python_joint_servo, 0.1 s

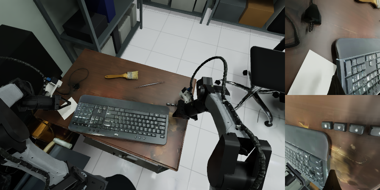R joints 13 130 103 -65 -31 -1, 397 -48 39, -15 50 -85, 19 -83 -52, 0. L joints 57 111 71 -53 40 42, 270 445 46, 51 -39 -77, 12 -85 51, 0. Camera 108 1 705, 44 17 -88, 36 -93 0
right.servo_j([0.230, 2.276, 1.798, -1.130, -0.548, -0.012])
right.gripper.move(0.000)
left.servo_j([0.990, 1.933, 1.231, -0.924, 0.690, 0.741])
left.gripper.move(0.000)

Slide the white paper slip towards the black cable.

right.servo_j([0.232, 2.279, 1.803, -1.148, -0.557, -0.015])
left.servo_j([0.989, 1.930, 1.234, -0.925, 0.692, 0.746])
